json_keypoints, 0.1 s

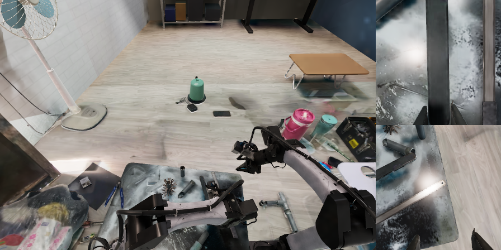R 319 -180 154, 22 61 -76, 95 -32 1, 49. L 153 -50 68, 39 11 -91, 20 -98 -3, 21. Camera -84 55 848, 68 -2 -73, -3 -100 0
{"right": {"points": [292.8, -253.4, 245.2, 286.3, -169.3, 153.1, 351.6, -191.6, 154.0]}, "left": {"points": [106.2, -63.0, 178.0, 157.4, -70.1, 67.9, 149.5, -30.2, 69.1]}}

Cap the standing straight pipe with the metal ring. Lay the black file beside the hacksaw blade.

{"right": {"points": [287.0, -267.3, 240.8, 280.6, -180.6, 151.0, 346.2, -203.7, 151.0]}, "left": {"points": [109.7, -89.8, 163.3, 161.1, -89.2, 54.4, 157.0, -69.7, 54.4]}}
